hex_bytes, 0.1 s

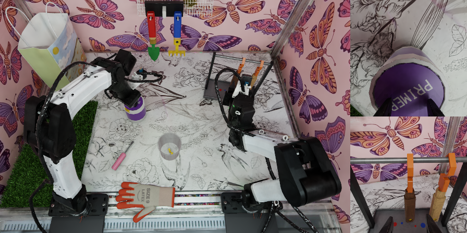R 253 660 497, 22 12 97, 98 0 -22, 36. L -164 735 463, 12 98 15, 80 -1 -60, 41. Camera 849, 1 88 48, 100 -2 0

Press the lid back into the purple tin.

8008008008008008009B680B80876C7FF7F07FF920
